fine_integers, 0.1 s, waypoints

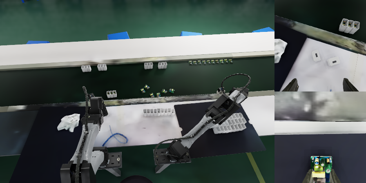R 317 -619 33, 28 -1 -96, 3 -100 1, 25. L 270 231 178, 62 22 -75, 33 -94 -1, 66. Camera -157 8 984, 56 -3 -83, -7 -100 -1
31655,-61945,3324,30999,443,4450,2549,27033,23101,17766,-27875,-4741,-10501,6586

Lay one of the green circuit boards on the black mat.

31858,-61569,2597,31090,698,4836,0,26986,23147,17753,-27860,-4751,-10483,6694
